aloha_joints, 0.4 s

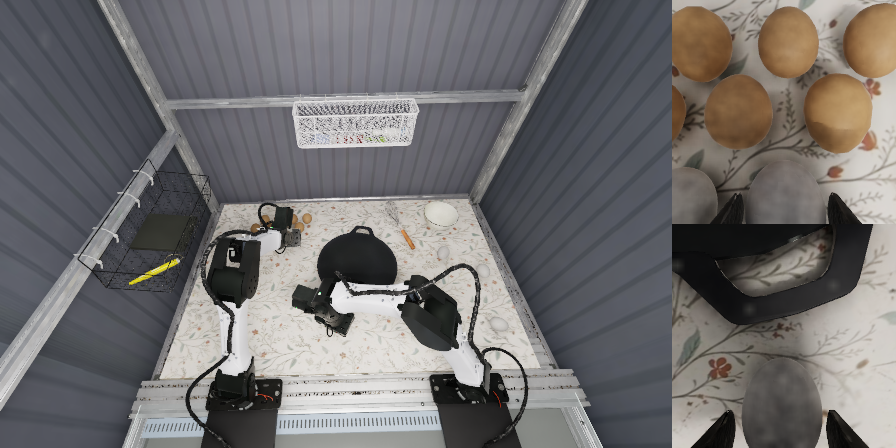R joints 67 124 92 -61 10 97, 186 47 29, 14 -11 -98, -51 -86 2, 55. L joints -10 125 81 -11 -6 -8, 525 226 28, 59 0 -81, -1 -100 0, 52. Camera -132 45 890, 64 0 -77, -2 -100 -2
[-0.182, 2.177, 1.420, -0.191, -0.108, -0.137, 0.55, 1.164, 2.168, 1.611, -1.064, 0.176, 1.690, 0.59]

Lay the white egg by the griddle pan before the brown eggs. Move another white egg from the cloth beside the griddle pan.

[-0.190, 2.077, 1.350, -0.220, -0.108, -0.135, 0.54, 1.174, 2.131, 1.700, -1.193, 0.175, 1.700, 0.59]
